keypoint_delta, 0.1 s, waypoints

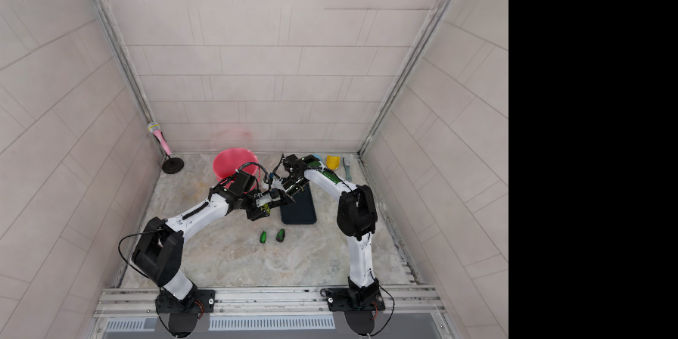R 71 743 438, -71 59 -38, 17 -38 -91, 9. L 49 745 426, 64 74 22, -19 -13 97, 60. Camera 892, 0 76 65, 100 0 0

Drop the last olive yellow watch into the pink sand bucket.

R500499499499506509503498490 L499500499501503492498500513
